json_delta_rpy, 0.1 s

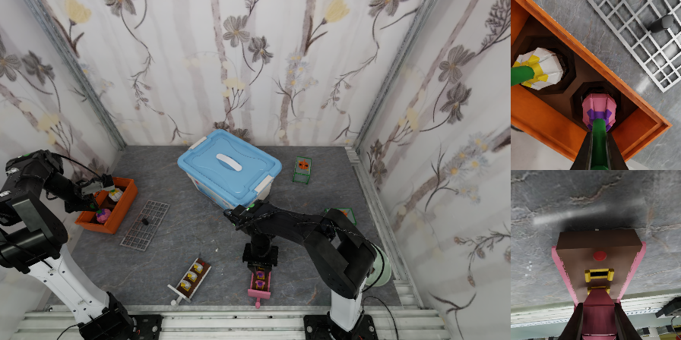R 145 -83 47, -39 -1 -92, -14 -99 7, 28. L 344 494 110, 7 -15 -99, -85 -53 2, 14. Camera -57 -60 803, 63 -1 -77, 0 -100 1

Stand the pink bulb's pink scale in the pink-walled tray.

{"right": {"grip": 0.28}, "left": {"position": {"x": 0.2, "y": 0.4, "z": 0.2}, "grip": 0.00}}
